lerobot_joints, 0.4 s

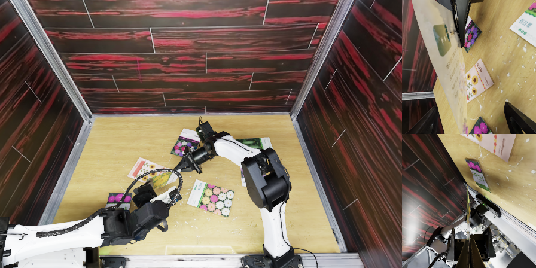R joints 28 118 86 -39 -69 56, 303 36 158, -34 87 -35, -44 -48 -76, 3. L joints -69 66 35 -18 -52 20, 219 102 159, 87 -9 -48, -47 -42 -78, 80. Camera -115 -64 883, 63 0 -77, -1 -100 -1
{"right_j1.pos": 27.8, "right_j2.pos": 118.1, "right_j3.pos": 86.3, "right_j4.pos": -39.1, "right_j5.pos": -68.7, "right_j6.pos": 56.1, "right_grip.pos": 3, "left_j1.pos": -69.4, "left_j2.pos": 65.8, "left_j3.pos": 34.5, "left_j4.pos": -18.3, "left_j5.pos": -51.6, "left_j6.pos": 19.6, "left_grip.pos": 84}

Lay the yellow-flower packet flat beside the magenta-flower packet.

{"right_j1.pos": 27.0, "right_j2.pos": 119.5, "right_j3.pos": 86.5, "right_j4.pos": -39.5, "right_j5.pos": -70.3, "right_j6.pos": 55.3, "right_grip.pos": 0, "left_j1.pos": -66.6, "left_j2.pos": 67.4, "left_j3.pos": 33.8, "left_j4.pos": -11.4, "left_j5.pos": -49.2, "left_j6.pos": 23.2, "left_grip.pos": 85}
